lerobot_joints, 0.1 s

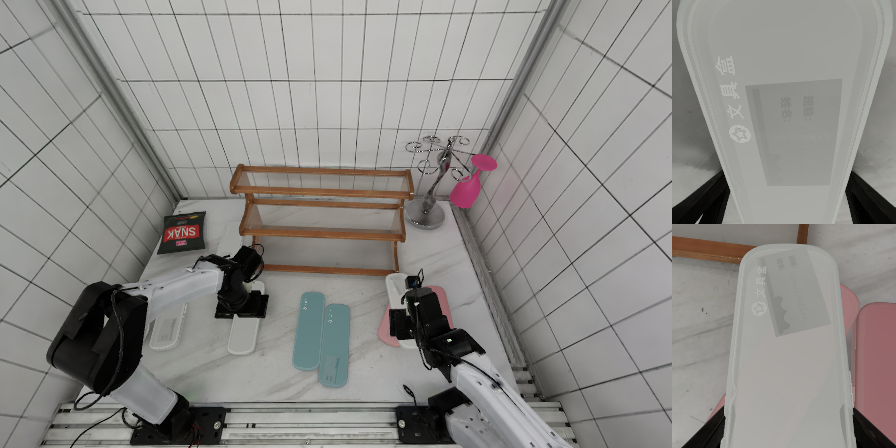R joints 20 50 24 -28 9 12, 235 -252 67, 61 4 -79, 6 -100 0, 72. L joints -23 98 57 -50 0 -23, 259 197 15, -2 0 -100, 0 -100 0, 87. Camera -56 -59 791, 65 0 -76, -1 -100 0
{"right_j1.pos": 19.6, "right_j2.pos": 49.9, "right_j3.pos": 24.3, "right_j4.pos": -27.8, "right_j5.pos": 8.7, "right_j6.pos": 12.2, "right_grip.pos": 78, "left_j1.pos": -22.8, "left_j2.pos": 98.3, "left_j3.pos": 57.5, "left_j4.pos": -50.0, "left_j5.pos": 0.1, "left_j6.pos": -22.7, "left_grip.pos": 94}

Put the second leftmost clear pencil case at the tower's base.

{"right_j1.pos": 19.6, "right_j2.pos": 49.9, "right_j3.pos": 24.3, "right_j4.pos": -27.8, "right_j5.pos": 8.7, "right_j6.pos": 12.2, "right_grip.pos": 34, "left_j1.pos": -22.6, "left_j2.pos": 95.2, "left_j3.pos": 63.1, "left_j4.pos": -58.7, "left_j5.pos": 0.1, "left_j6.pos": -22.5, "left_grip.pos": 95}
